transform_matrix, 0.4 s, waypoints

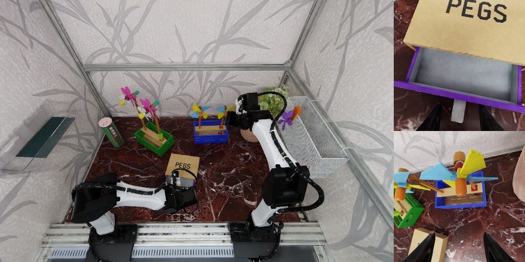R 438 -229 272, 62 27 -74, 1 -94 -34, 59. L 183 37 40, 63 1 -78, 3 -100 1, 43. Camera -134 -61 878, 65 0 -76, -1 -100 0
right matrix: 0.784 0.013 0.620 0.438 -0.201 -0.941 0.274 -0.229 0.587 -0.340 -0.735 0.272; gripper: 0.059
left matrix: 0.777 0.032 0.629 0.183 0.029 -0.999 0.014 0.037 0.629 0.008 -0.778 0.040; gripper: 0.043

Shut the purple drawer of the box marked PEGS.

right matrix: 0.781 0.005 0.625 0.438 -0.209 -0.940 0.269 -0.229 0.588 -0.341 -0.733 0.271; gripper: 0.060
left matrix: 0.773 0.141 0.619 0.219 0.119 -0.990 0.077 0.031 0.624 0.014 -0.782 0.034
